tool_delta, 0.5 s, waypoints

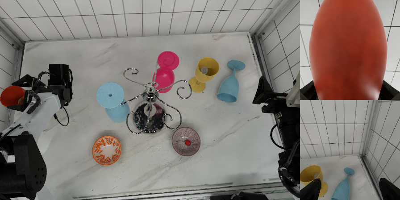R 379 492 225, 10 19 98, 99 -5 -10, 92. L -456 633 225, -100 5 -3, 3 0 -100, 80. Camera 802, 2 95 32, 100 -2 0

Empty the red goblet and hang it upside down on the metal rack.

R500500500500500500500 L501499505499502503493
